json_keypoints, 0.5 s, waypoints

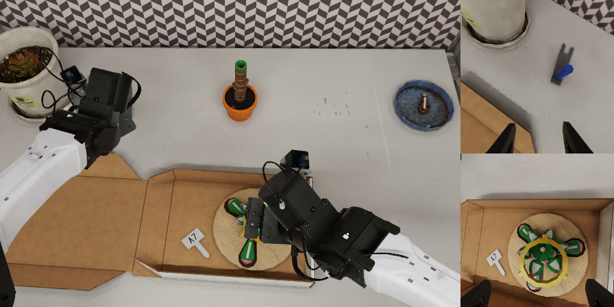R 248 -78 137, 48 27 -84, 4 -96 -28, 90. L 441 252 132, 59 28 -76, 52 -85 10, 47. Camera -1 -5 851, 46 1 -89, 1 -100 0
{"right": {"points": [191.1, -110.2, 237.5, 246.2, -25.5, 152.4, 250.7, -131.1, 121.6]}, "left": {"points": [369.9, 219.0, 223.0, 458.5, 223.8, 135.5, 423.8, 280.6, 129.1]}}

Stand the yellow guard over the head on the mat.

{"right": {"points": [195.4, -103.4, 206.9, 255.5, -22.5, 121.8, 253.8, -128.0, 91.1]}, "left": {"points": [396.0, 210.6, 191.1, 498.8, 210.6, 122.1, 480.7, 268.6, 122.0]}}
